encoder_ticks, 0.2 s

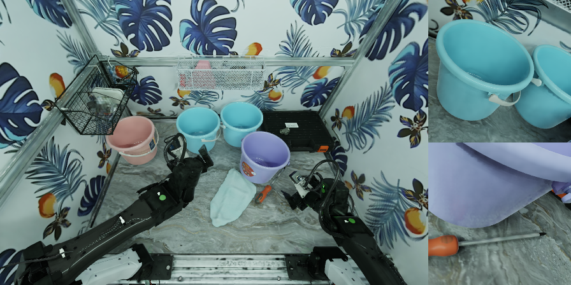R joints 1 42 21 -15 -14 -35, 265 -261 135, 77 26 -58, 52 -79 33, 94. L joints -40 64 48 -5 -43 -40, 320 135 284, 96 -3 -28, 10 -90 42, 94. Camera -56 59 807, 63 0 -78, 0 -100 0
2060,2522,2288,1877,1889,1653,94,1590,2781,2594,1994,1563,1593,94

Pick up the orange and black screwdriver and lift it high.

2166,2482,2334,1729,1950,1562,94,1535,2801,2646,1925,1504,1446,94
